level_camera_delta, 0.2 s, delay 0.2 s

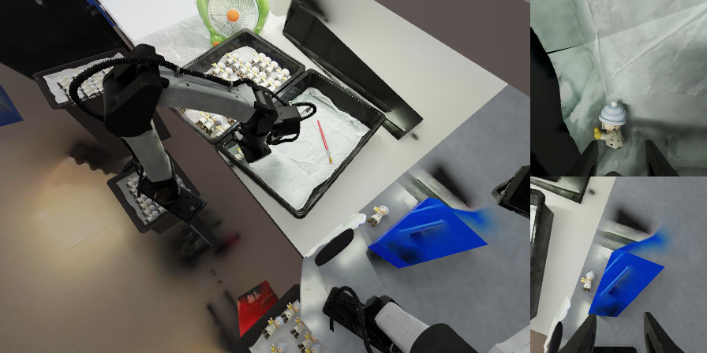R 424 401 154, 24 89 40, 85 1 -53, 43. L -47 652 398, -18 96 22, 49 28 -83, 43. Camera 715, 0 90 43, 100 0 0

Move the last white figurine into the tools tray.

R500500500500500500499 L506500508505500498501
